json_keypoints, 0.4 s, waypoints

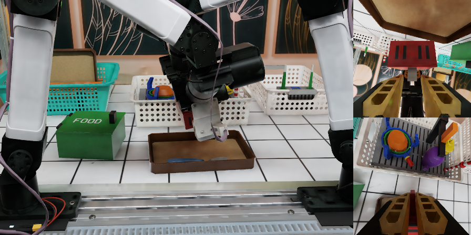R 307 -8 137, 57 -10 -82, 14 -97 22, 9. L 197 -23 144, 88 1 -48, -13 97 -21, 29. Camera -572 51 403, 93 -4 -37, -4 -100 0
{"right": {"points": [239.4, 3.8, 234.9, 305.5, 5.7, 133.8, 309.5, -22.2, 140.0]}, "left": {"points": [91.3, -24.5, 201.8, 193.3, 1.2, 139.1, 199.8, -46.7, 149.3]}}

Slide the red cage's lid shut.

{"right": {"points": [239.4, 3.8, 234.9, 306.1, 1.4, 134.7, 308.9, -17.9, 139.0]}, "left": {"points": [64.7, -25.8, 217.9, 164.4, -1.1, 151.0, 171.2, -49.6, 162.1]}}
